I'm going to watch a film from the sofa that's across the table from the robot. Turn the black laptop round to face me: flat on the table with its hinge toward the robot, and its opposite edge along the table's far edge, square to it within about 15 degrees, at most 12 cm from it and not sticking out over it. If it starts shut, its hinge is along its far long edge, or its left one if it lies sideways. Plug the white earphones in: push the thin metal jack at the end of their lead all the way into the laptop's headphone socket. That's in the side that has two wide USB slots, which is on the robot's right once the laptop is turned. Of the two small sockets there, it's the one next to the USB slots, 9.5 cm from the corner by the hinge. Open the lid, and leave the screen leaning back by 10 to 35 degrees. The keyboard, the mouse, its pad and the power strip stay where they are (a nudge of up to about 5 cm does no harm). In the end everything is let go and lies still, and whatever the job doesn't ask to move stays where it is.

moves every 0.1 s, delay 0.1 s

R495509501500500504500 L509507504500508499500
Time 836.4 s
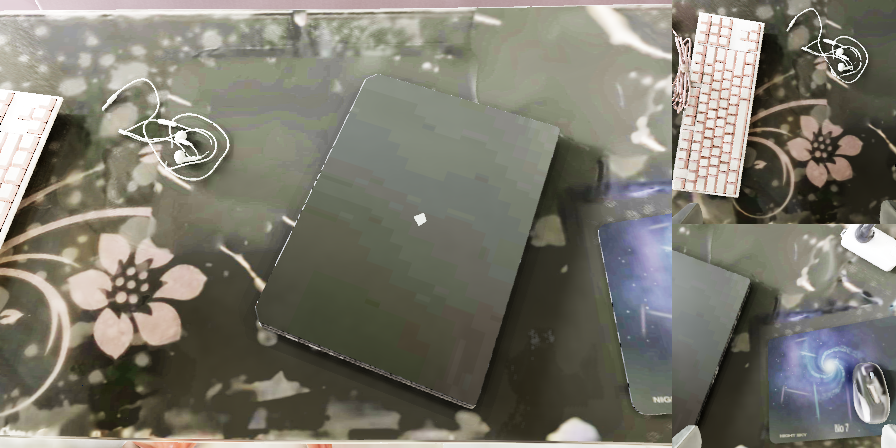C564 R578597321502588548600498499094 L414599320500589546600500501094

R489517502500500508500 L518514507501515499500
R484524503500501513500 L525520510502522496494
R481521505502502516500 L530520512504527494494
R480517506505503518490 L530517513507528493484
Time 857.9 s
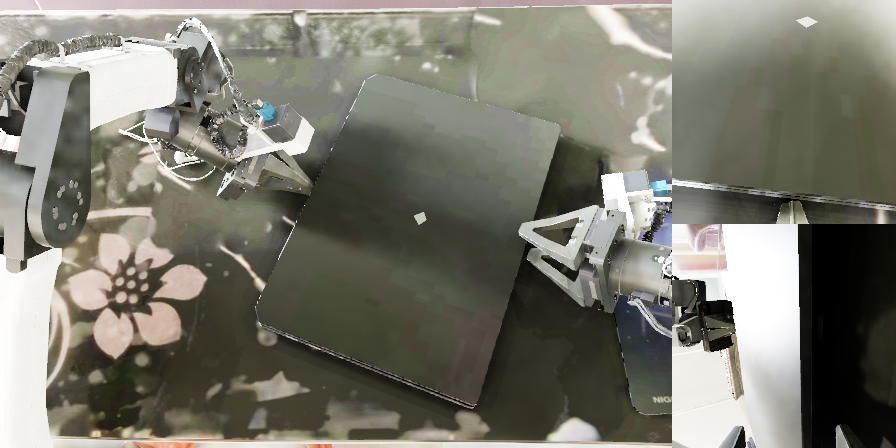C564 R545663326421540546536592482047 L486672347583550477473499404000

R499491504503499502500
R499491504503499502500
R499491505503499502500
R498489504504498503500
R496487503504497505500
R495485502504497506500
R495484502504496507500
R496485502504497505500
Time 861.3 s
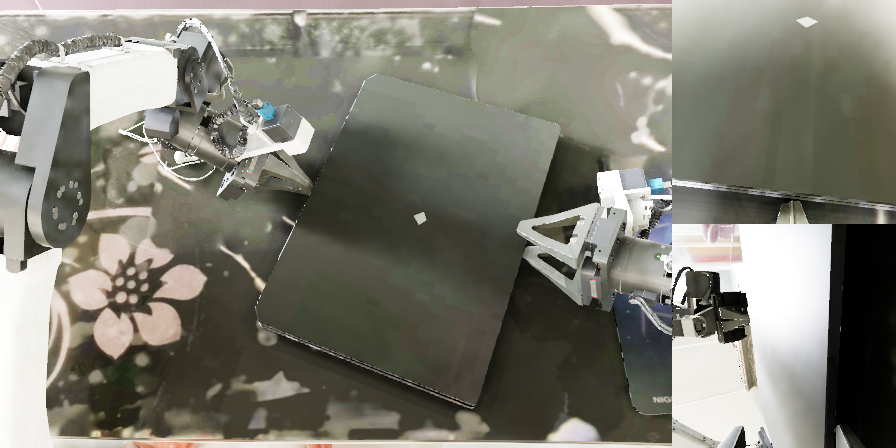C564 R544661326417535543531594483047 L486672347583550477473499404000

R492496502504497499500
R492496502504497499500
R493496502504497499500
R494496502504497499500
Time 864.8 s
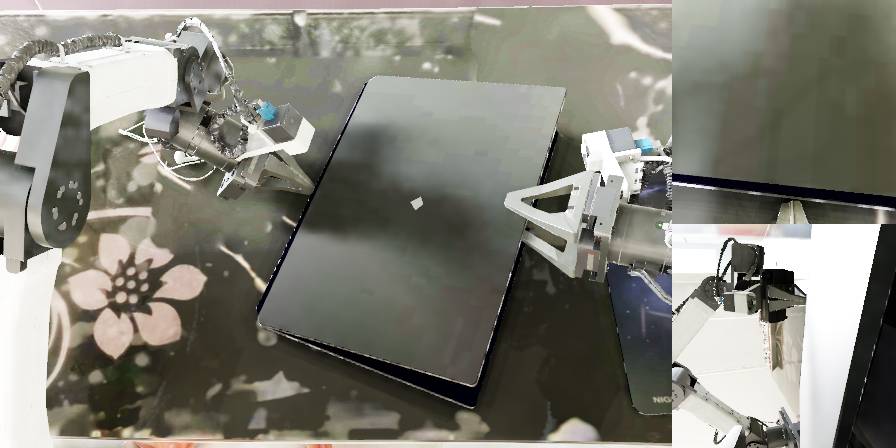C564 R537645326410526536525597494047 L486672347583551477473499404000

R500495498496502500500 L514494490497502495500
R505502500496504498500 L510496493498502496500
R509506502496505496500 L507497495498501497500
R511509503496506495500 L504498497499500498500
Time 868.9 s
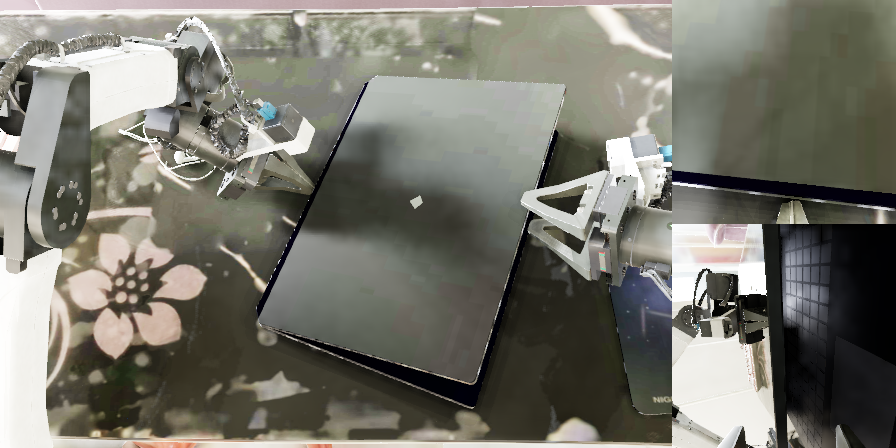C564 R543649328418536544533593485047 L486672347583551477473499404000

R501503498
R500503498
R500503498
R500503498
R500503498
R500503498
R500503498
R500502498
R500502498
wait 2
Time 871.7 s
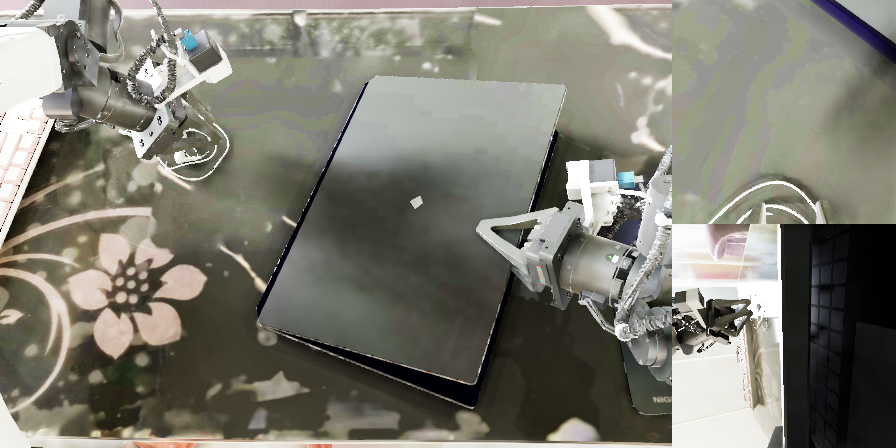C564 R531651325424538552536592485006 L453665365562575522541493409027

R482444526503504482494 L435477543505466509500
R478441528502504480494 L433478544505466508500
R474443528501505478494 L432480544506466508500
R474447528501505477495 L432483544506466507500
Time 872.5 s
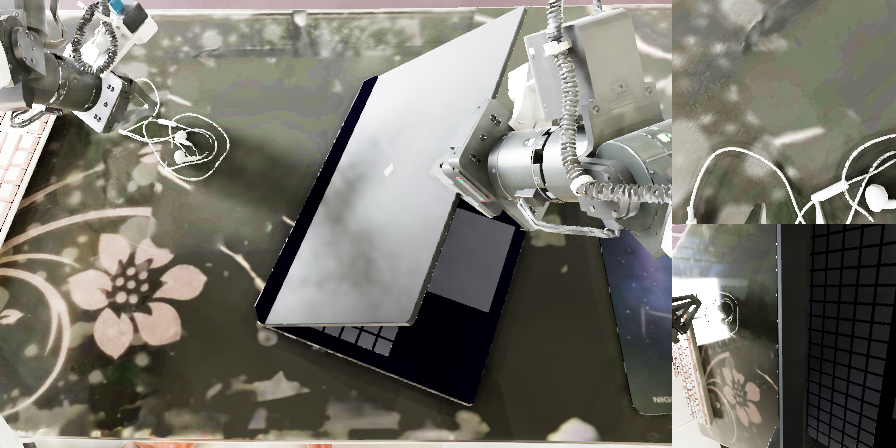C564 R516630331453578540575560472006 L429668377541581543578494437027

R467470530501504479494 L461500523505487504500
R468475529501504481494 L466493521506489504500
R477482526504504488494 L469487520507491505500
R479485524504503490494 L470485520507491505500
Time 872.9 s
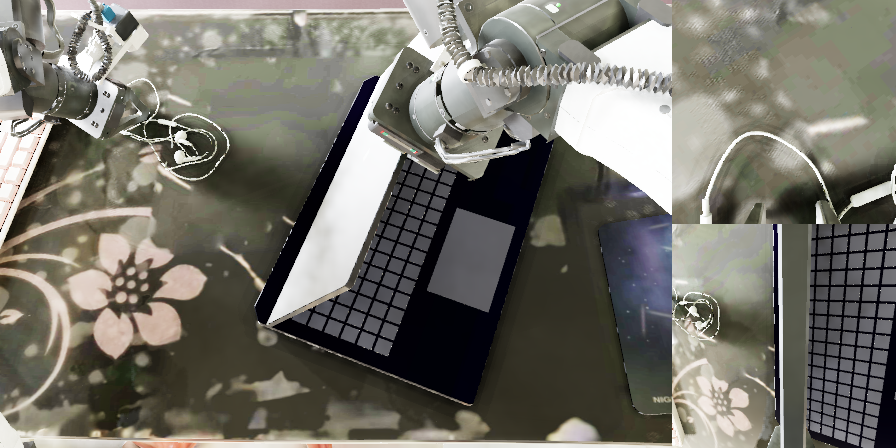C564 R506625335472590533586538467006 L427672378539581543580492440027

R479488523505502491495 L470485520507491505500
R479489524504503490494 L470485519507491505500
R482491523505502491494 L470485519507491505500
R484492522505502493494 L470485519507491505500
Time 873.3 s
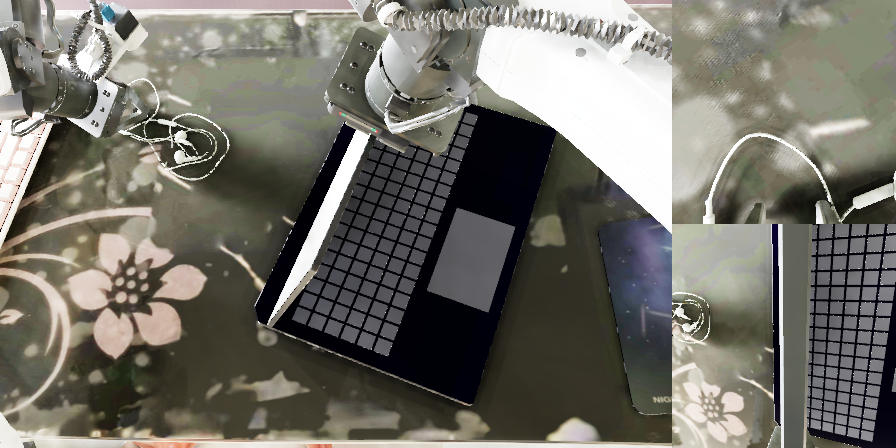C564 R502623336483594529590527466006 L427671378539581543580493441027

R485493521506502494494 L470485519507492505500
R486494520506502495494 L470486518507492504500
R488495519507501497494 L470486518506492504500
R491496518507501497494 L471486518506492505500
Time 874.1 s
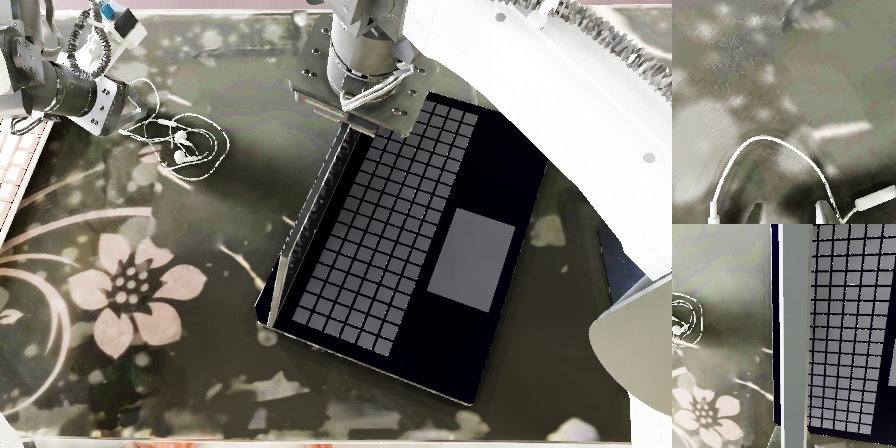C564 R498622338490596526592519465006 L427671379539581544580493441027

R500499513506502497494 L471487517506492504500
R500499513506502497494 L471487517506492504500
R500500513506502497494 L474488515505492504500
R500500513506502497494 L482492510504494503500
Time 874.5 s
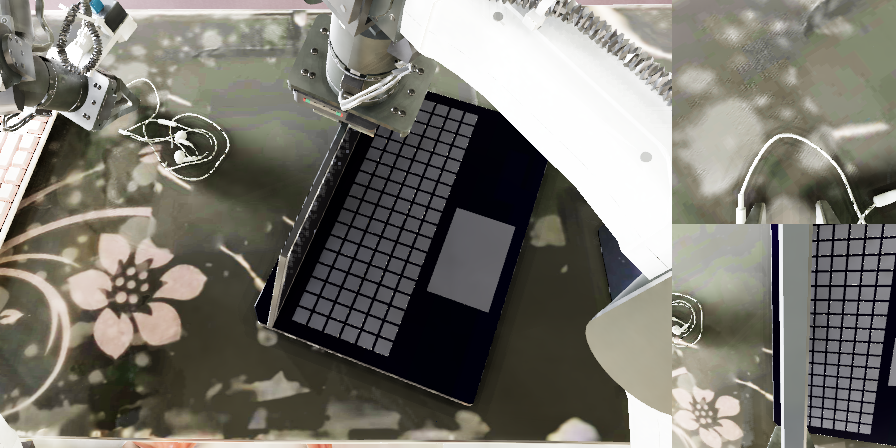C564 R498622338490596526592519465006 L421669382535580548583497445027

R500500513506502497494 L493497505502497502500
R500500513506502497494 L499498502
R501500513506502497494
R501500513506502497494
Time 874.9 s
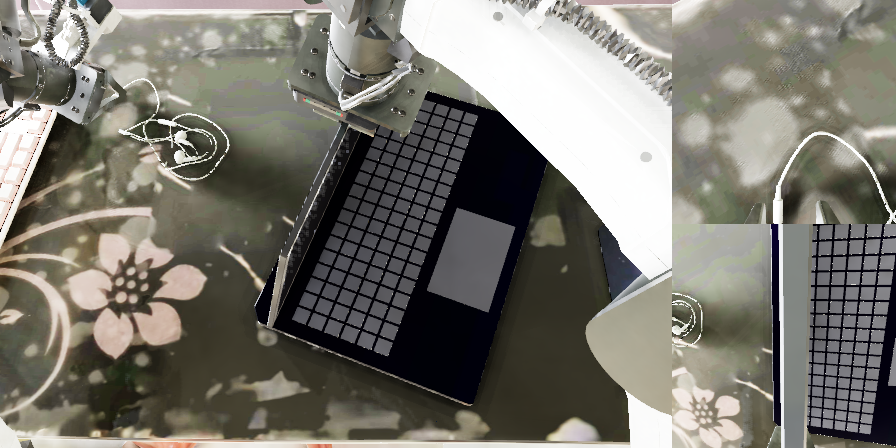C564 R498622338490596526592519465006 L419668383533580550584498446027

R501500513506502497494
R501500513506502497494
R501500513506502497494
R501500513506502497494
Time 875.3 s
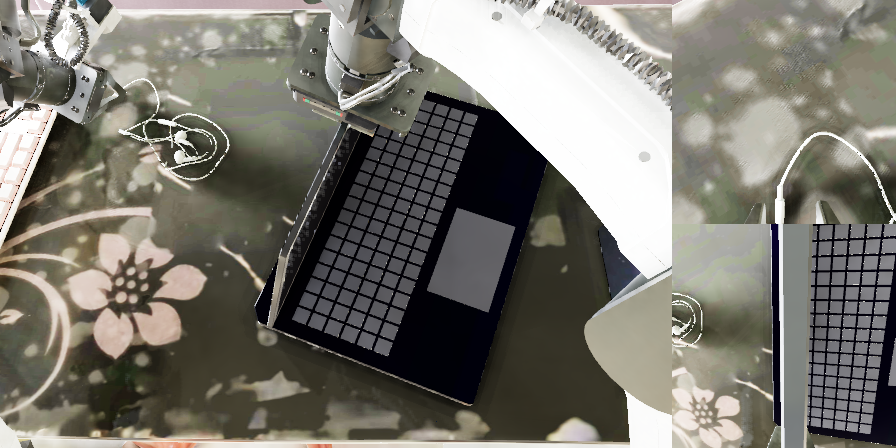C564 R498622338490596526592518465006 L419668383533580550585499447027

R501500513506502497494
R501500512506502497494
R501500512506502497494
R501500512506502497494
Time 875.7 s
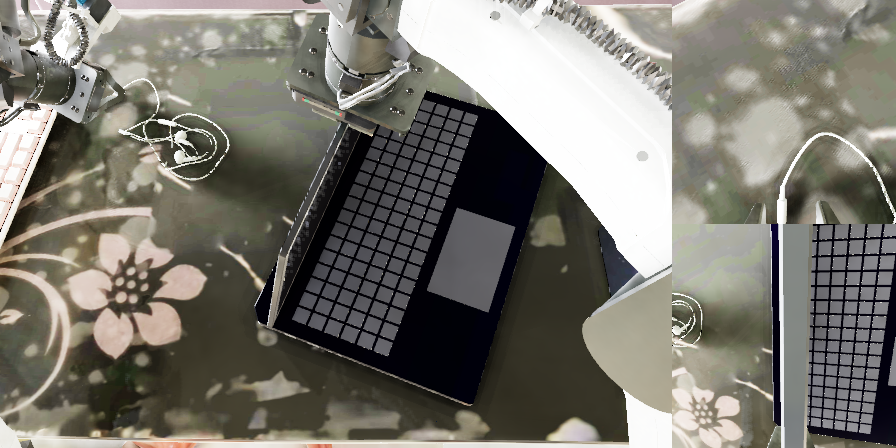C564 R498622338491596526592518465006 L419668383532580551585499447027

R497490508506499501494
R493481504506496504494
R489472504509491506494
R484462504512487509494
R483457505513484510494
R482453506515481511494
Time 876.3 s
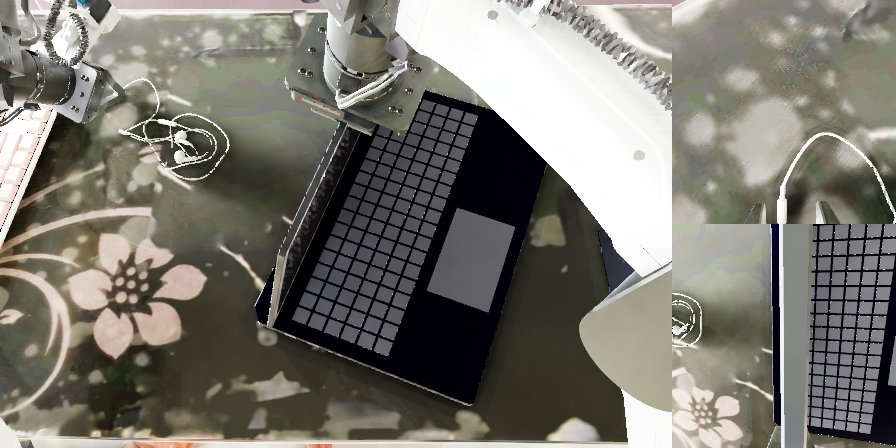C564 R498622338491596526592518465006 L419668383532580551585499447027

R483453506514479510494
R483454507515477510494
R483454507515474509494
R483454507515472509494
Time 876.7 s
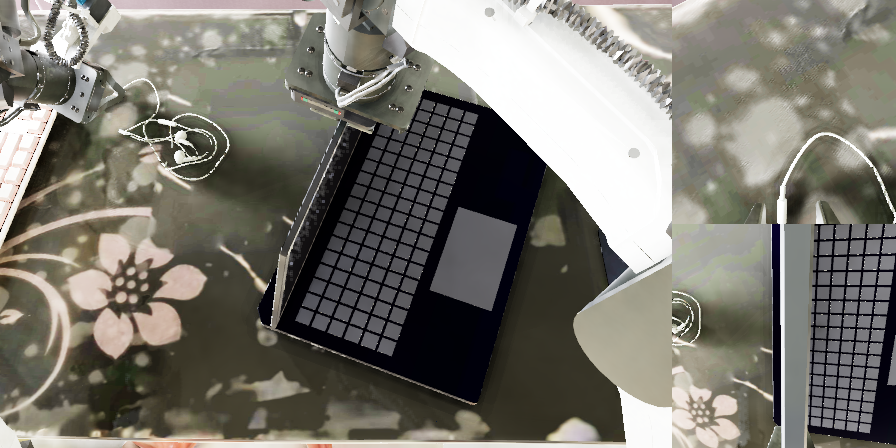C564 R498622338491596525593517467006 L419668383532580551585499447027

R482454508515467508494
R482455509515464507494
R481455510516460506494
R481456512516458506494
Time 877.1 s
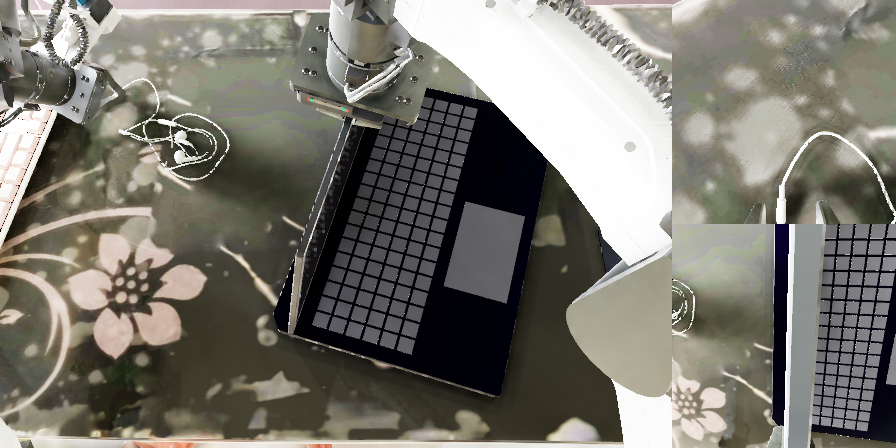C564 R499621338492597522597513479007 L419668383532580550585499447027

R480456513517456506494
R479457513518455506493
R477458514519454508493
R475458516519454509493
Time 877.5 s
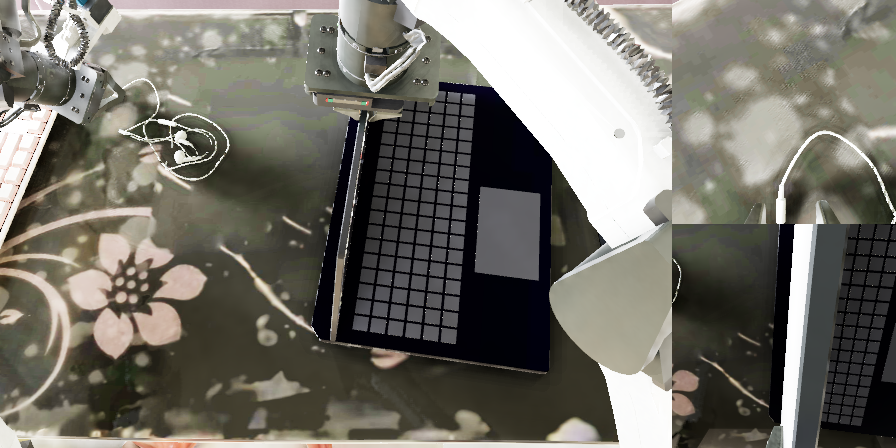C564 R502621339494598517600506499008 L419668383532580550585499447027

R472458517520453509493
R470459518520451509492
R467459518521451511492
R466459515520450512492
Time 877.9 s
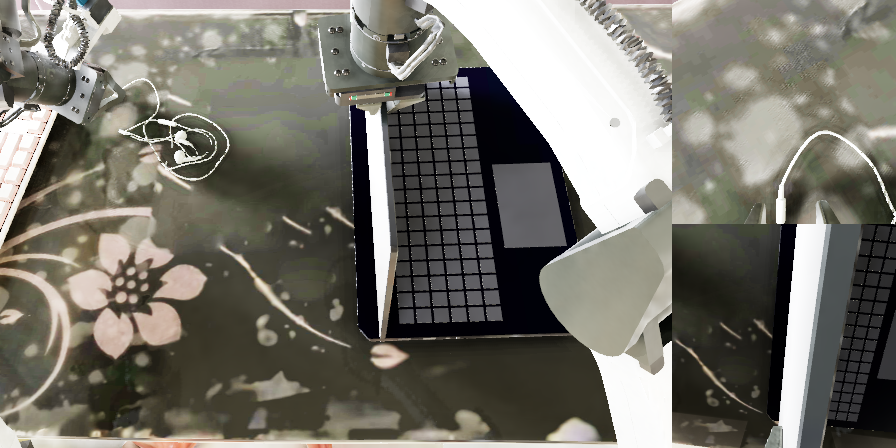C564 R504621341496599516599501516008 L419668383532580550585499447027

R500500500500500500492
R500500500500500500493
hold
R498499499
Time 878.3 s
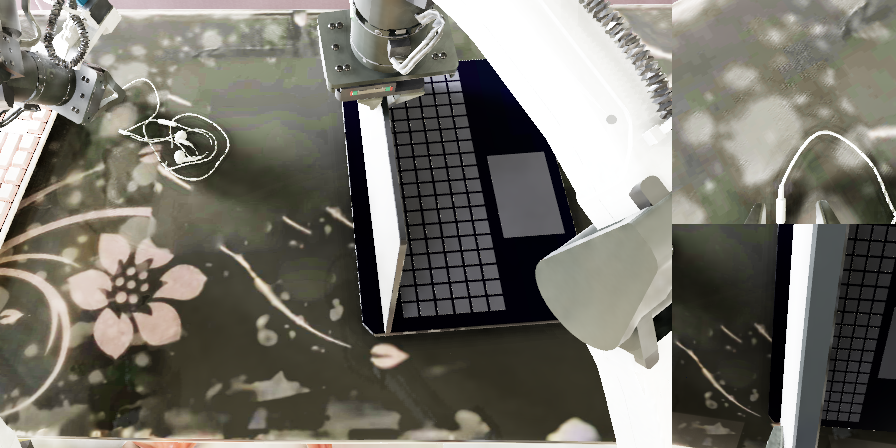C564 R504621342496599516599502515007 L419668383532580550585499447027

R498499499500497500493
R498499499500496500493
R498499499500496500493
R498499499500496500514
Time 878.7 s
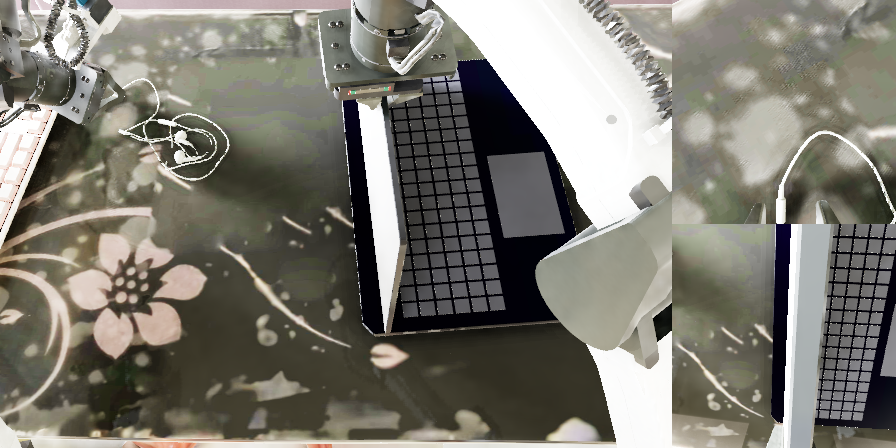C564 R504621342496599516599502513007 L419668383532580550585499447027

R498499499500495500512
R498499499500496500510
R498499496499497501500
R498500495498498501500
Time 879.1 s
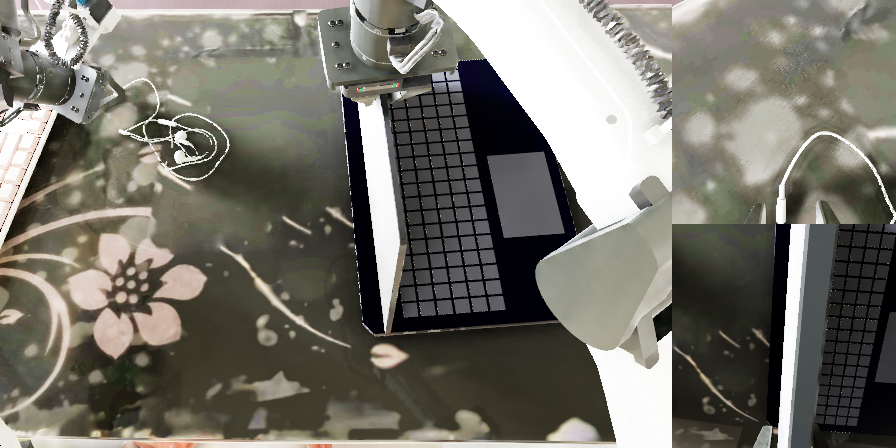C564 R504621343497598519599500516018 L419668383532580551585499447027

R497500494498499502500
R497502498499500502500
R496504502500502502500
R496505503501503502500
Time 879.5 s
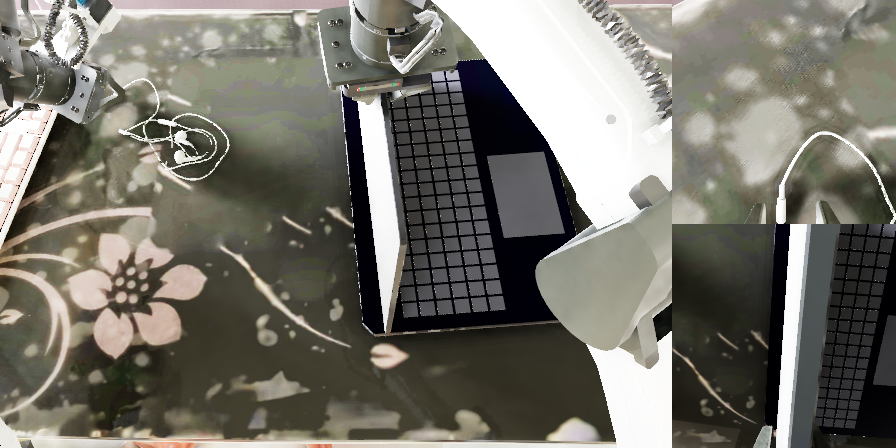C564 R504621344497598520599500517018 L419668383532580551585499447027

R496505502501503502500
R496505502501503502500
R496502503502504503500
R495500504503505504500
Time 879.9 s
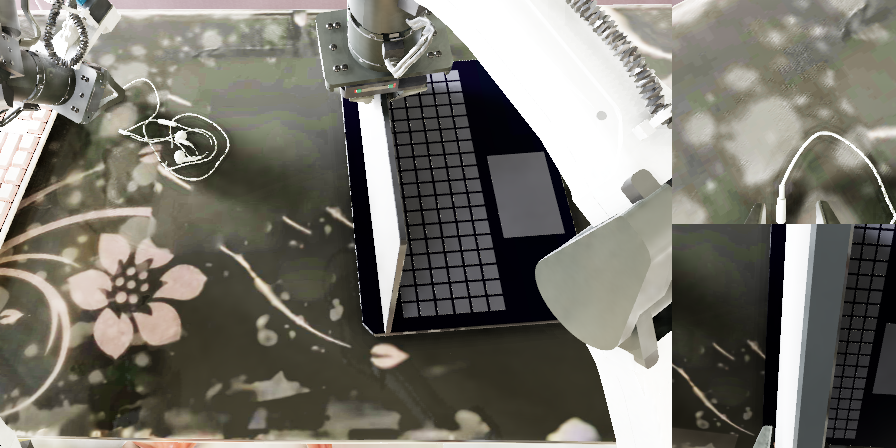C564 R504624346499597522599498515018 L419668383532580551585499447027

R496500503502505504500
R496497500502504504500
R496496497501502504500
R497496495500502504500
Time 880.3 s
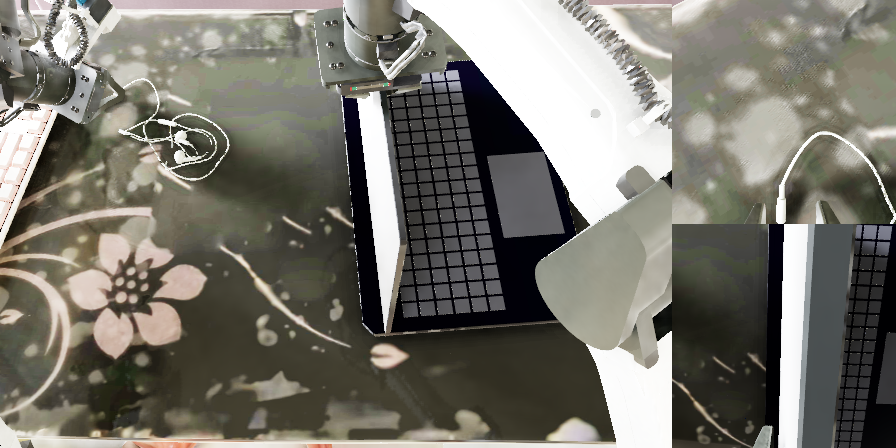C564 R504625348499597525599498513018 L419668383532580551585499447027

R498494494499502504500
R498492494500502504500
R497492493500501504500
R497492493500501504500
R497492493499501504500
R498492493499501504500
R498492493499501504500
R497492493499501504500
R497492493499501504500
R497492493499501504500
R497492493499501504482
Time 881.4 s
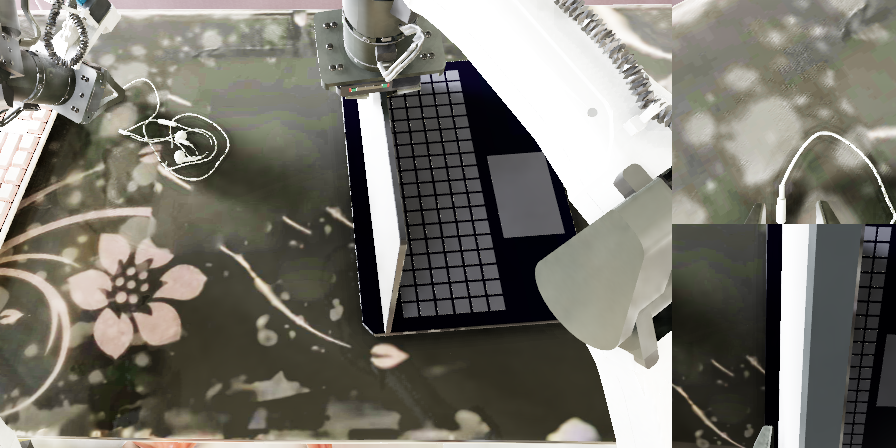C564 R504626349500597525599497512018 L419668383532580551585499447027

R497492493499501504482
R499494494500502503491
R500492493500501501494
R501493492499501501494
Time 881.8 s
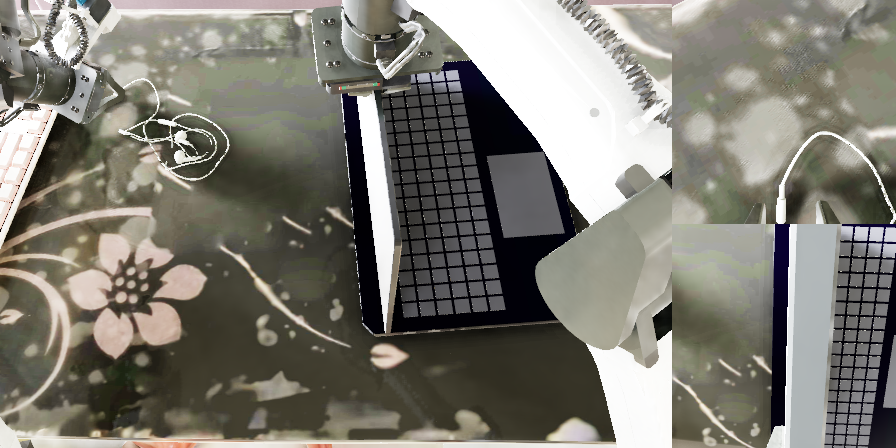C564 R502625349497597525599500512006 L419668383532580551585499447027

R502493493499501501494
R502493493
R502493494
R494486483500498503494
R486479473501495505494
R479473463501493507494
R473466453501490509494
R470465454502485509494
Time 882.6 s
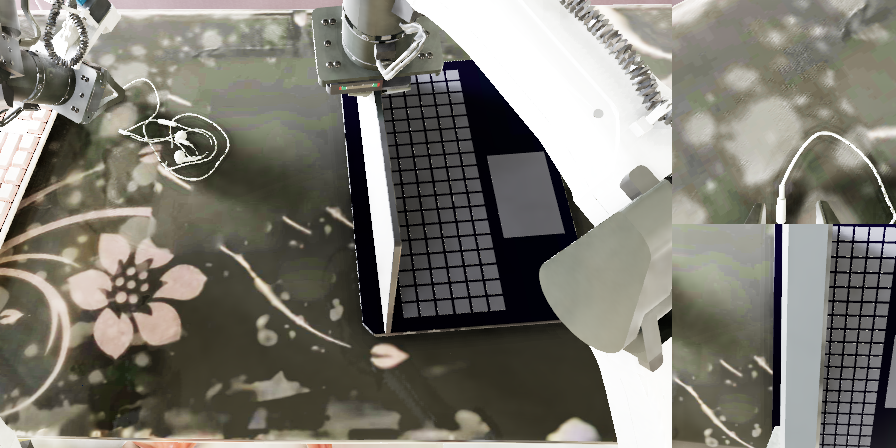C564 R502624348497596526599500511006 L419668383532580551585499447027

R469465455502481509494
R500500500500500500494
R500500500500500500494
R503501502
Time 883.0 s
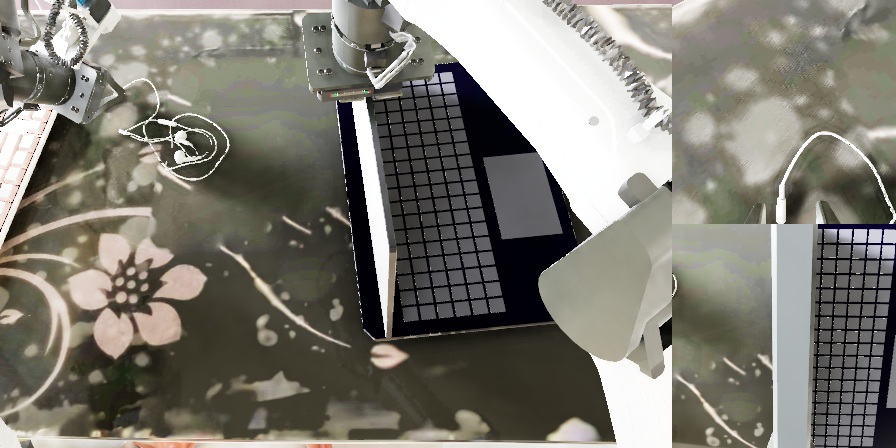C564 R501625347497596527599500513006 L419668383532580551585499447027

R506503504
R501498495500496501494
R495493486500492501494
R492488480500489501494
R489484474500486500494
R486480469501484500494
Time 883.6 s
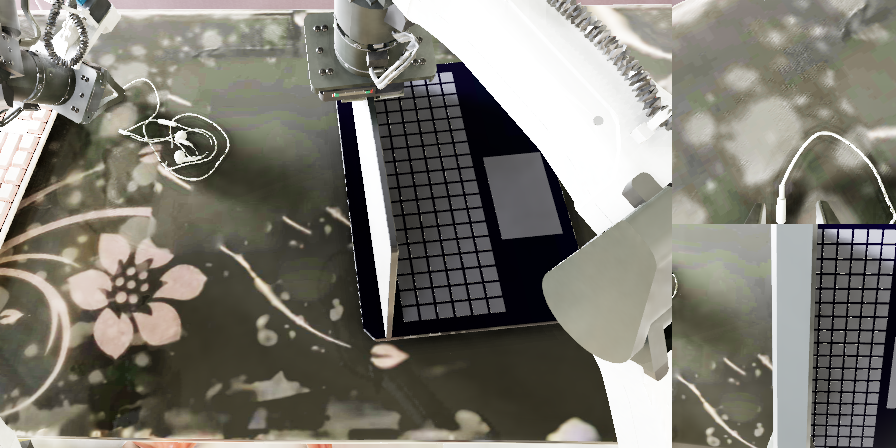C564 R501625347496596527599500513006 L419668383532580551585499447027

R484477463501481500494
R482474459501480501494
R479471456501478501494
R479470458501476502494
R482468462501476503494
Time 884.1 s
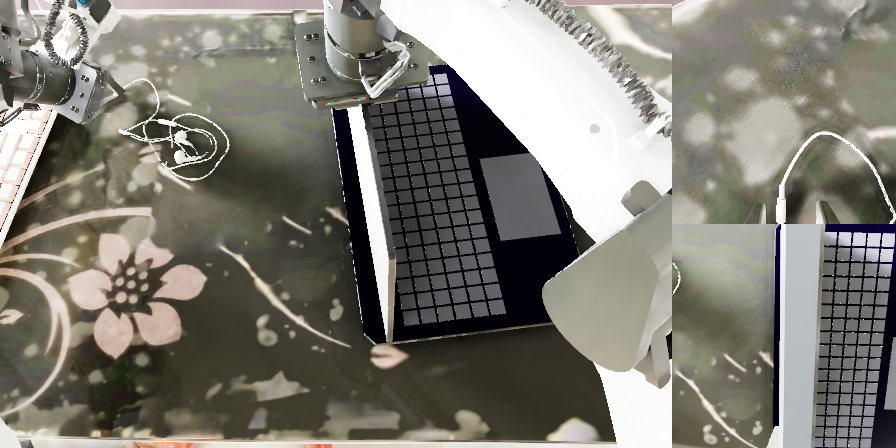C564 R498625345498596528598497518006 L419668383532580551585499447027

R485467466501475505494
R486465467501473505494
R485464466502469505494
R485463466502465505494
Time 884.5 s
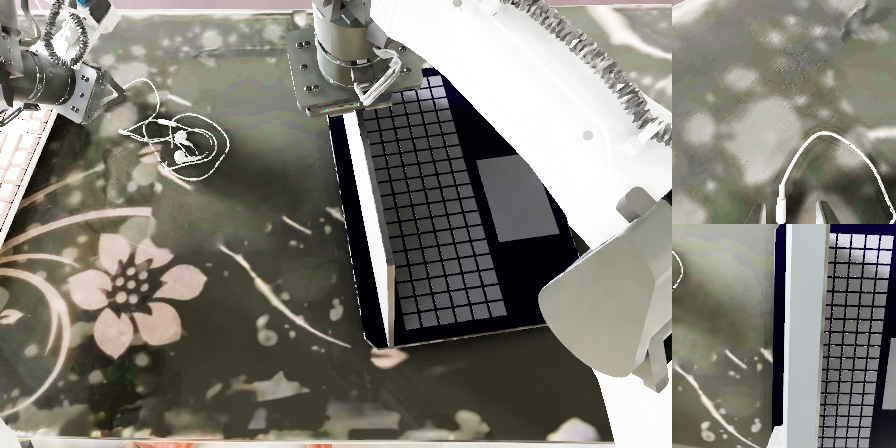C564 R498625344498596528598496519006 L419668383532580551585499447027

R485463466502460505494
R484461466503457505494
R484461466503453504493
R484461466503451504493
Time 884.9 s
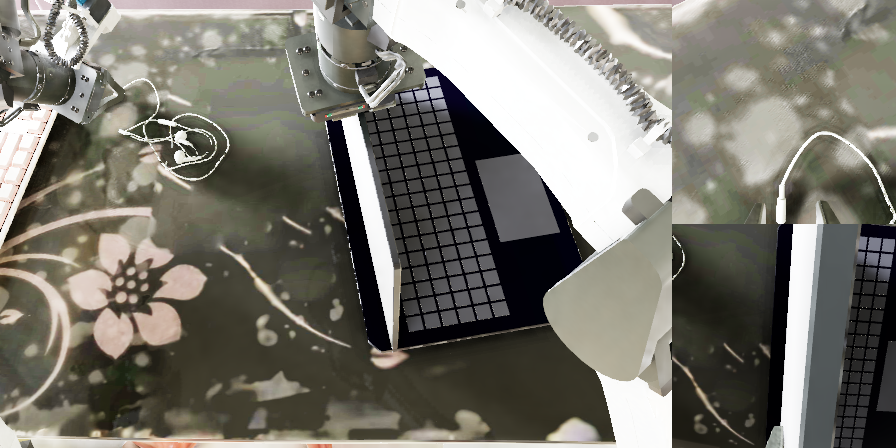C564 R498625343497596527596495528008 L419668383532580551585499447027

R484460468504449504492
R484460469504447505492
R483459470505445506491
R482459470504446508491
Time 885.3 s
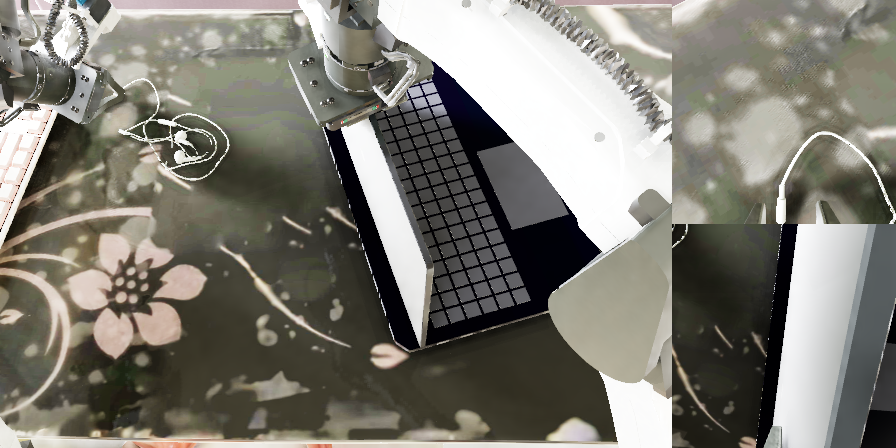C564 R500624342498597525589490545009 L419668383532580551585499447027

R480459469504445508491
R478459469504445509491
R476459468504446510491
R473459467504448512491
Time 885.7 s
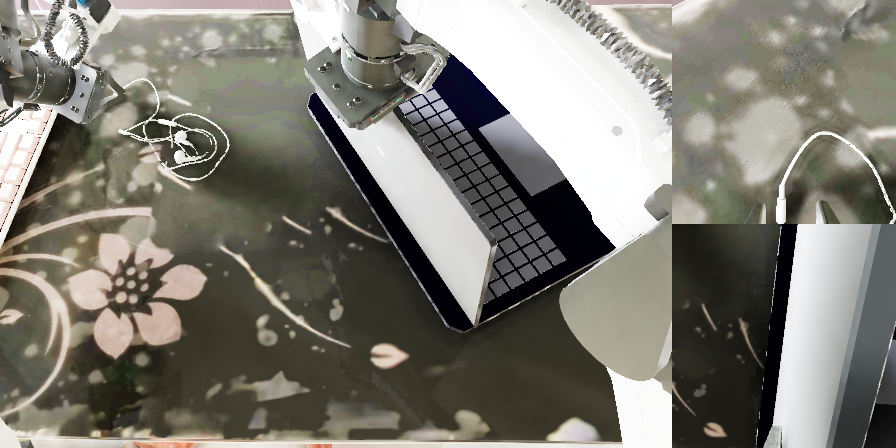C564 R504624343499597524576485563009 L419668383532580551585499447027

R472459466503449513491
R470460465503450514491
R470460464502451514491
R469460464502452514491
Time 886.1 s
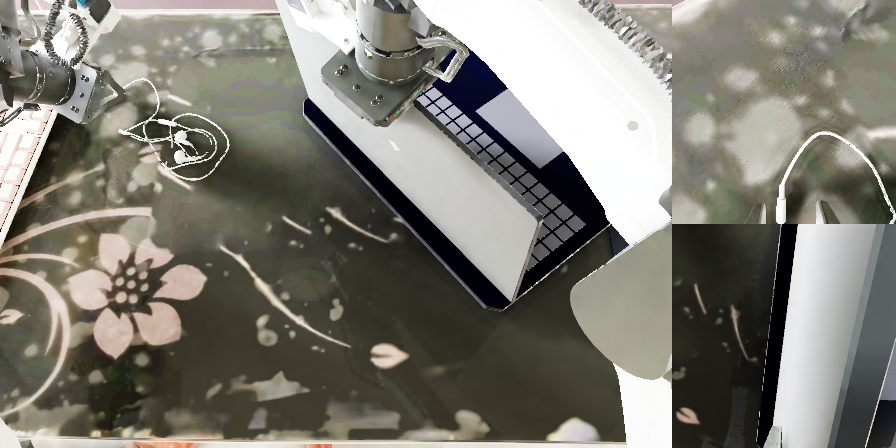C564 R506624343498597523565483574009 L419668383532580551585499447027

R469461464502453515491
R469461463502453515491
R469461463502454515491
R468461464502454515491
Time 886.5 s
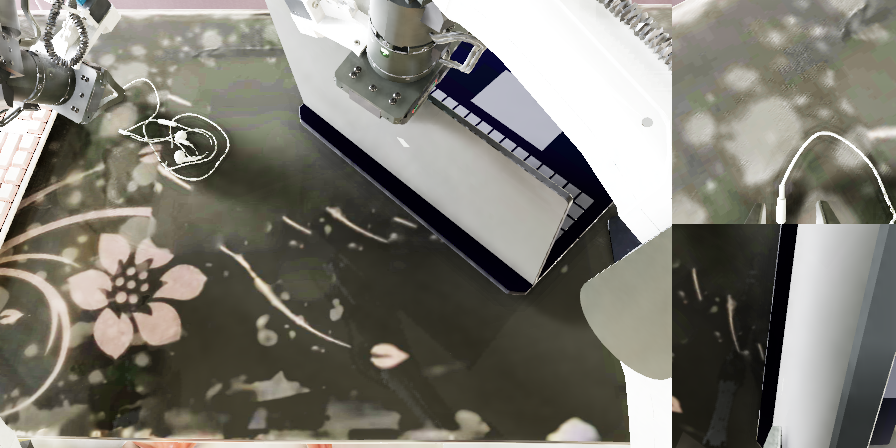C564 R508624344498597523557483580009 L419668383532580551585499447027

R468462464502455515491
R468462464502455515491
R468463465503455514491
R468463466503455514491
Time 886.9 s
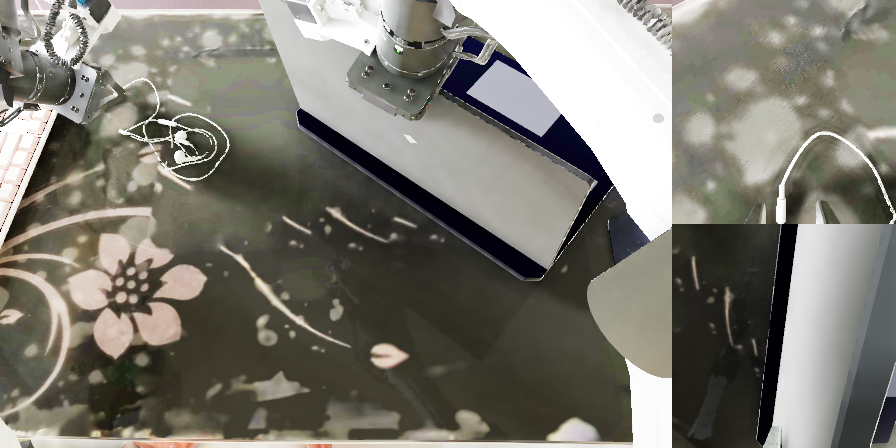C564 R510624344497597522550482585009 L419668383532580551585499447027

R467463467504454514491
R467464469504454514491
R466464470505453514491
R465465472506452513491
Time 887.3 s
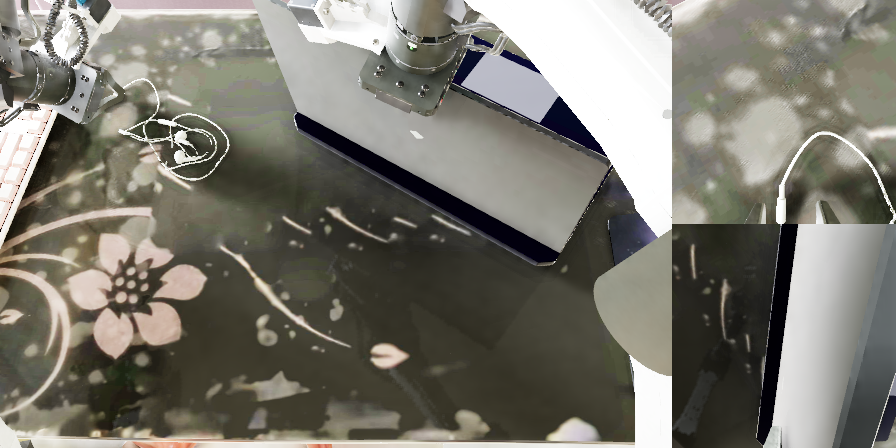C564 R511624346496597522541482589009 L419668383532580551585499447027

R464465473507451513491
R463465475507451513491
R462465476508450512491
R460466478508450512491
